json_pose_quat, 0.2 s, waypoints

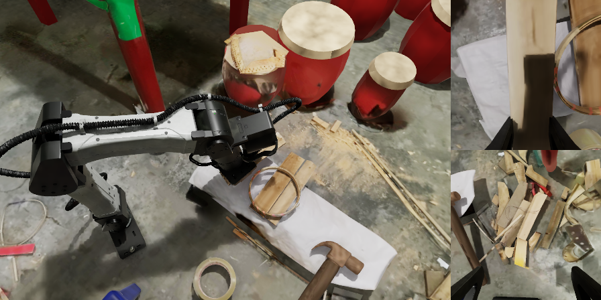R 274 -352 312, 48 2 -87, 2 -100 -1, 94. L 316 224 155, 23 2 -97, 11 -99 0, 36. Camera 154 5 797, 23 38 -89, 85 -52 -1
{"right": {"position": [0.274, -0.352, 0.312], "rotation": [0.006, -0.968, -0.007, -0.250], "gripper": 0.094}, "left": {"position": [0.316, 0.224, 0.155], "rotation": [0.006, -0.992, -0.053, -0.118], "gripper": 0.036}}

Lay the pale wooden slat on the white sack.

{"left": {"position": [0.315, 0.225, 0.137], "rotation": [0.008, -0.992, -0.053, -0.116], "gripper": 0.000}}
